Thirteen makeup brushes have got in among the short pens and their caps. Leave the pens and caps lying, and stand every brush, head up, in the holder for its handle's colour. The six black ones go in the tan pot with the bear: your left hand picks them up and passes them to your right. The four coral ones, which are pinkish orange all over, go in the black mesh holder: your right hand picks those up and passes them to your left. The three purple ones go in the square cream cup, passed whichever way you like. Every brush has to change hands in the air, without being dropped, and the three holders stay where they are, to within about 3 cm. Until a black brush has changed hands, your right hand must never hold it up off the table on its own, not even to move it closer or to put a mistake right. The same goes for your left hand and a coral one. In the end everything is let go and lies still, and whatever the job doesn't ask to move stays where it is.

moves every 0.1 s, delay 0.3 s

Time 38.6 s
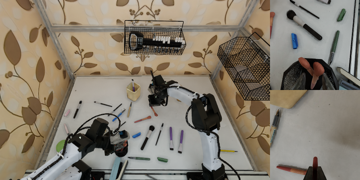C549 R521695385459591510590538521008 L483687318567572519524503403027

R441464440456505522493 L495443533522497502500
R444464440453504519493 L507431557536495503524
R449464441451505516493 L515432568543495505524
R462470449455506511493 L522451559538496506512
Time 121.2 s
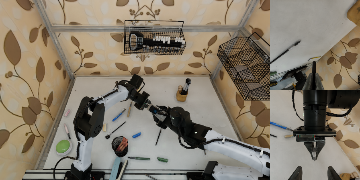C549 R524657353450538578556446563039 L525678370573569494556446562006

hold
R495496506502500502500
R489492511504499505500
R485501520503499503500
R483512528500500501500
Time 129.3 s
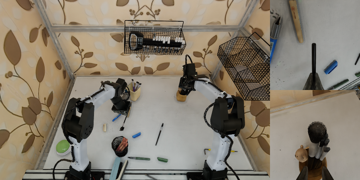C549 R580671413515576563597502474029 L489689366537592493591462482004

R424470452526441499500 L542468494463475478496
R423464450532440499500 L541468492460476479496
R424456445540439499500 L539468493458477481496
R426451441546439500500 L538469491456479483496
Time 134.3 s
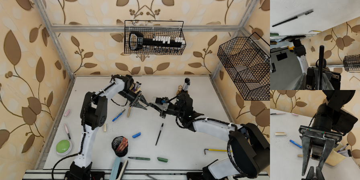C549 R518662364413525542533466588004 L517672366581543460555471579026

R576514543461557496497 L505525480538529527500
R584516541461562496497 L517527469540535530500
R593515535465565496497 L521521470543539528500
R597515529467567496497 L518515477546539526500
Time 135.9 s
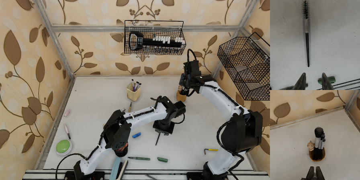C549 R577652402522566572594504467004 L536693336503600498592497462026

R510508495496502497497 L493500507503500502500
R506507496497501498497 L494500505
R503505497498500498497 L496499503
R500504498 L499496502
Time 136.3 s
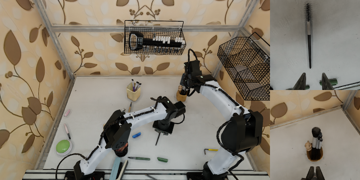C549 R579653401525567570594502465004 L536694337501600500592499461026

R500504499 L501495501
R500504499 L501495501
R499504499 L502495500
R499504499 L502496500
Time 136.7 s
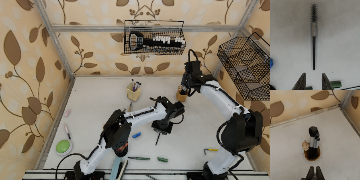C549 R580653401526567569593501464004 L534695338499600501592501462026

R499502499 L502496500
L502496500
L502496500
L501496500
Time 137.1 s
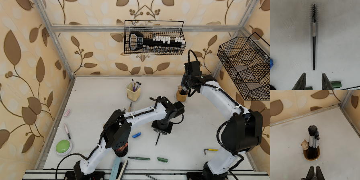C549 R580654400526568569594500465004 L534695338499600501592501462026

R500500509501498500497 L511503505503500494500
R501501517501497500497 L522510509505500489500
R507506533 L510530501503500494500
R514506545502499502497 L495547492499500501500
R513499545505500503497 L491544490497500503500
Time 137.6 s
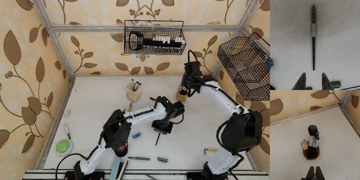C549 R581656401527568568594498465004 L536695339502600503592499462026

R508494538506499504497 L496531494
R499500525505498505497 L502522498500500499500
R494507519504497506497 L499523497499500501500
R494523513500498505497 L497519496
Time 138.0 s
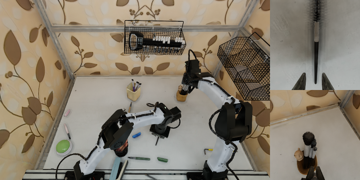C549 R587663412529570565593496463004 L533706337500600501592500462026

R496538510496498505497 L497516496498499502500
R498542506494499504497 L497514495498499503500
R498538503494499504497 L496514495498500503500
R498520503498499504497 L496514495498500503500
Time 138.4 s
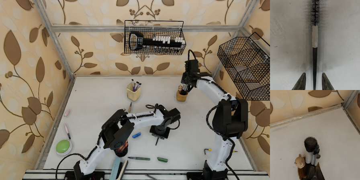C549 R586669415527571565593497464004 L533708338502600502592499462026

R497506504501499504497 L496514495498500503500
R497499505502499504497 L493513494497500504474
R497499505502499504497 L491512493496499505474
R497499504501499503497 L493494492496501503491
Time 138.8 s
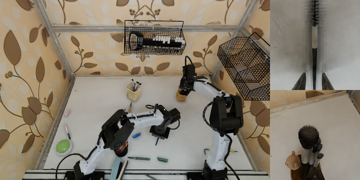C549 R587679415527576560593495465004 L533708337502600502592499462026

R497499504501499503497 L495478491496502501500
R497499504501500503528 L503460494494507494500
R498499503501500502528 L513444499493512485500
R498498503501500502519 L520438512493516473496
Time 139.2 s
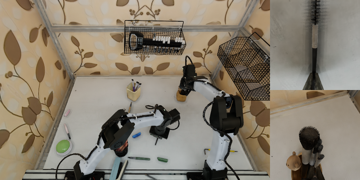C549 R586679415526576560594496465004 L532709337500600501592500462005

R499496503 L520439524494517466496
R497483496 L513451532495517463496
R494469489500499501500 L511462534496518462496
R482456484501493504500 L509468531499520461496
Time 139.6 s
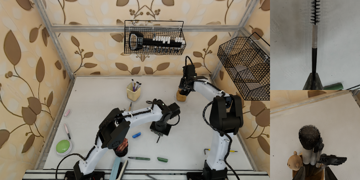C549 R586680415524576560594498465031 L535696339516599493587483453005

R470444480504486508500 L510468531502521459496
R448441470507474515509 L510463531508523457496
R429445461509464521509 L509457532513523454496
R416456441510453525505 L507452531520525453496
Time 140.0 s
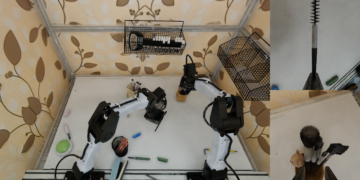C549 R584674414519578560595501468031 L533691352544589485572455447005

R408465428512446528500 L505449530525526453496
R412470423514445528500 L504449527532527453496
R416468424518445527500 L503449523537528454496
R431477436517454523500 L501456516537526459496
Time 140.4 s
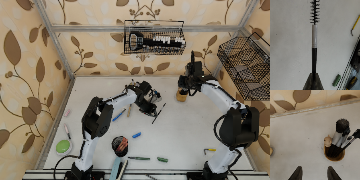C549 R564661399479572566597525504039 L530686363570570483544440433005

R443488446515461519500 L499460512536523463496
R460499462509473513500 L499470505527518472496
R473505472505481508500 L500478501518513480496
R483499482504488504500 L502480499512509486496
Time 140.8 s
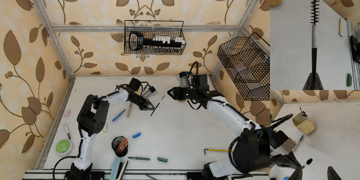C549 R545657379436554554577545546039 L528680371586548484510452413005

R489496487504492502500 L503483498508507489496
R492496489504494501500 L502485497506506491496
R493497490503495501500 L502486498505505492496
R493498490503495501500 L502486498504504492496
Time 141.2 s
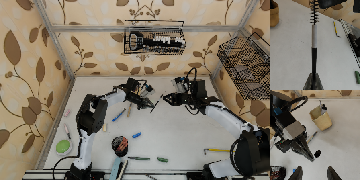C549 R540659375427549547568548555039 L528679371590541483500462408005

R494498489502495501500 L502487498504504492496
R495498490502496500500 L501488498503504493496
R497496494502497500500 L501489499503503495496
R498497496 L501491500502502497496
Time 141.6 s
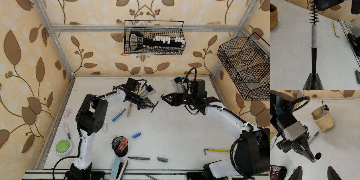C549 R539659374425548546566548557039 L528678371591538482497463407005

R500501499 L501494500
R500502499 L501495501
R501502500 L500496501
R501502500 L500496502
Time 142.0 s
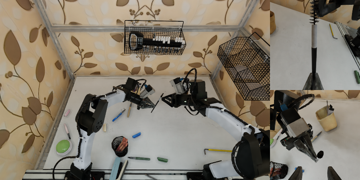C549 R538658372424547545565547561039 L528676371592535480493465407005

R501502500 L500496502
R501502500 L500496501
R501502500
hold
hold
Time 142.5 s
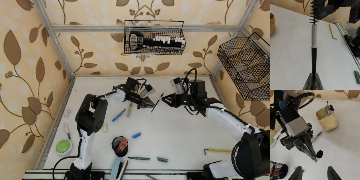C549 R538658372424547545565547561039 L528675371592534480492466406005

hold
hold
R497500509502503501500
R494499517504505501500
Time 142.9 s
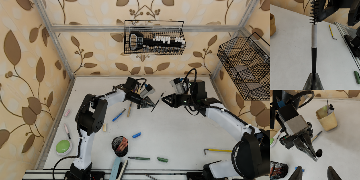C549 R538658372424547545565547560039 L528675371592534480492466406005

R484506521502504500500
R477516523500502499500
R479516520
R484506519501502500500
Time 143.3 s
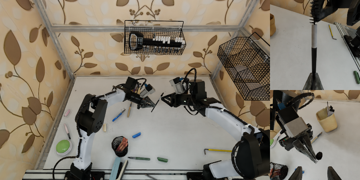C549 R536658373424546546565546561039 L528675371592534480492466406005

R492492517504503501494
R495488516505503501494
R497489514505503501489
R497491512504503500492
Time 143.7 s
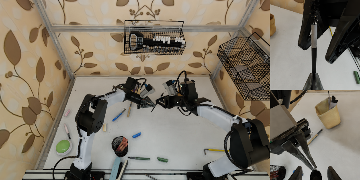C549 R531666375424550542564549559037 L528675371592534480492466406005

R497491512504502500490
R497492511504502500494
R498493510503502501477
R499496506502502500479
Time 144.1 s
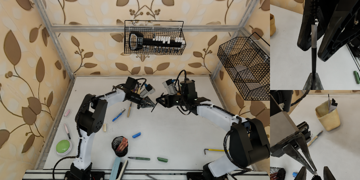C549 R530665376424549543565548559024 L528675371592534480492466406005

R499497503501501500493 L500502501
R499498502501500500494
R500498502501500500494 L501502500
R500498502 L501502500
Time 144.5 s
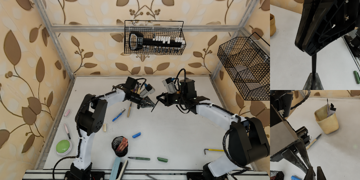C549 R530664378425548545566547559007 L528675371592534480492466406005

R500498501 L500503498499500501519
R500498501 L499503497498500501519
R505498498500501499494 L492502495498501502515
R509501492497501498494 L485501494497501503500
R521501496495507495494 L471500502497495509500
R532501500493514493494 L459497513498488513500
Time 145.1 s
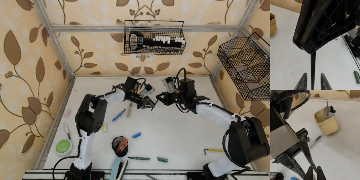C549 R530663379425548546566546560007 L528675371592535480493465407023

R545504510491524488494 L449495516499478520500
R556510517489531483494 L444496512499472526500
R568508522489539478494 L434495502499462530500
R579505524489544475494 L425493500500455531500
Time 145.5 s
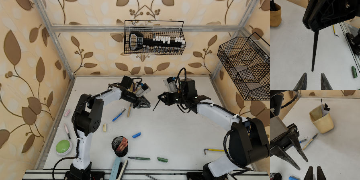C549 R535663381433553551574544551007 L517674374589544489507463407023

R586500524491547474494 L414489496503447528500
R589499523492548473494 L406484499507443525500
R582501518492543475494 L407484495509443519500
R574500514494539477494 L412482493512445515500
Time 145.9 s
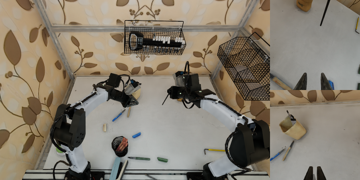C549 R552659391467565569594529517007 L496667372571566523550475417023

R560500509495531481494 L427487491511454509500
R549500506496525485494 L439489492511462506500
R535501502497517489494 L458495497508474503500
R526503500497512493494 L473499500506483502500
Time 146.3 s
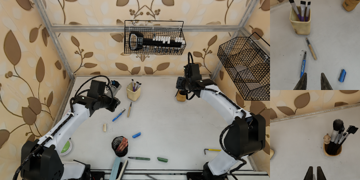C549 R571655401508568573597510480007 L470658366538569561587494452023

R519505496496508495494 L485502505503490501500
R515507495496506496494 L492503507502494501500
R513508494495504497494 L495502509502496501500
R512509493495504497494 L497503508502497501500
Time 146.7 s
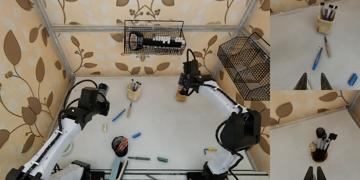C549 R576653404521566573595504469007 L461656362524566571595499469023

R512509493495503497494 L497503508502498501500
R511509494495503497494 L498502508
R510508495496503498494 L498501507
R506506496497502498494 L499502506
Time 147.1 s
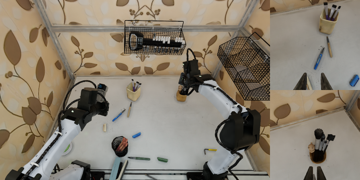C549 R577653403523566572594503467007 L460656363523565572596499471023

R503503497 L499503504
R501501498 L500502501
hold
hold
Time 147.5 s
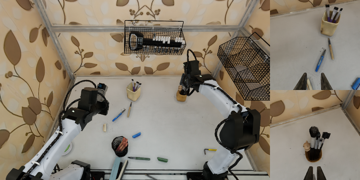C549 R579655402526568569594500465007 L459656364521564574596500472023

hold
R500501508501498501494
R500503517502496501494
R506508531501497501494
R509510543501498502494
R507508542503498503494
R502505532504497504494
